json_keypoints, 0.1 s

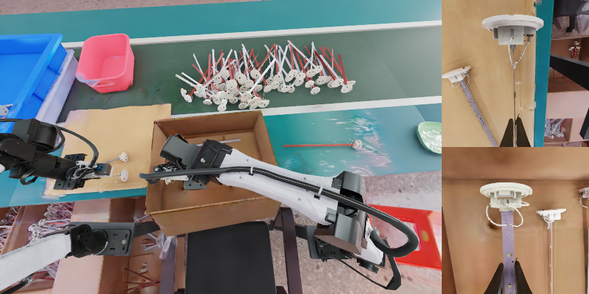R 201 110 76, 1 36 -93, 100 8 4, 10. L 197 423 87, 0 -14 -99, -100 -5 1, 2. Camera 96 1 613, 37 1 -93, 1 -100 -1
{"right": {"points": [199.4, 66.3, 188.0, 186.0, 108.6, 75.5, 215.7, 110.9, 76.8]}, "left": {"points": [197.0, 439.5, 205.8, 186.3, 422.0, 87.1, 208.1, 423.2, 86.9]}}

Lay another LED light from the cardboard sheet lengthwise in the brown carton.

{"right": {"points": [195.5, 67.0, 154.0, 179.8, 106.1, 41.3, 199.6, 108.7, 41.2]}, "left": {"points": [197.0, 439.4, 205.8, 187.2, 422.1, 87.1, 207.2, 423.2, 86.9]}}
